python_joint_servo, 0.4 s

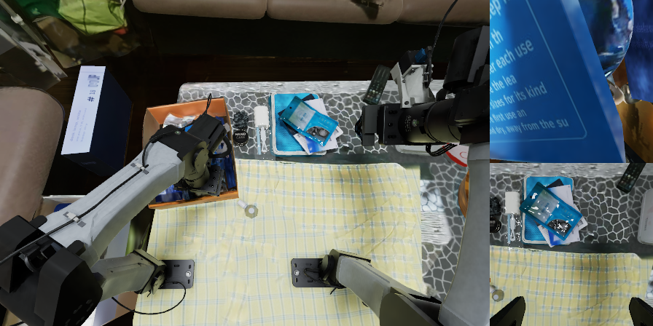R joints -13 77 96 -83 -5 -12, 276 -276 294, 44 -1 -90, 1 -100 1, 92. L joints -30 88 61 -64 0 -20, 218 105 83, -2 1 -100, -16 -99 0, 66. Camera 51 -5 698, 36 -1 -93, -1 -100 0
right.servo_j([-0.220, 1.349, 1.675, -1.448, -0.092, -0.214])
right.gripper.move(0.092)
left.servo_j([-0.518, 1.532, 1.063, -1.119, 0.003, -0.354])
left.gripper.move(0.066)

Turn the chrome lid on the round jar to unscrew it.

left.servo_j([-0.511, 1.531, 1.062, -1.117, 0.003, -0.333])
